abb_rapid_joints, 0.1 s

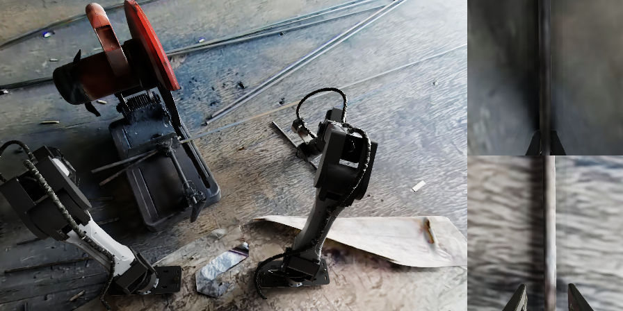R joints -22 117 74 -33 -20 -50, 407 -312 0, 34 23 -91, 52 -86 -2, 38. L joints 41 111 63 -25 -20 -48, 257 508 -2, -2 44 -90, 100 3 -1, 10. Camera -101 -32 842, 52 -3 -86, -5 -100 0
T_ROB_R: MoveAbsJ [-21.7,116.9,73.7,-32.6,-19.9,-50.2], vmax, fine, tool0;
T_ROB_R: g_MoveTo 37.6;
T_ROB_L: MoveAbsJ [40.9,110.6,62.9,-25.5,-20.4,-48.0], vmax, fine, tool0;
T_ROB_L: g_MoveTo 9.8;

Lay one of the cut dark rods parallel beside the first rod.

T_ROB_R: MoveAbsJ [-22.2,114.8,75.5,-35.6,-20.2,-50.6], vmax, fine, tool0;
T_ROB_R: g_MoveTo 38.4;
T_ROB_L: g_MoveTo 0.0;
